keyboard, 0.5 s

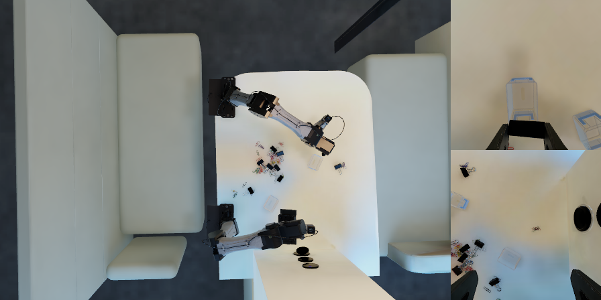R 308 1699 -306, 47 88 -2, -1 -2 -100, 92. L 427 1884 91, 22 95 20, 72 -2 -70, 34. Camera 2005, 2 100 0, 100 -2 0

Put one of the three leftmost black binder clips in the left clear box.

L> w1 x10
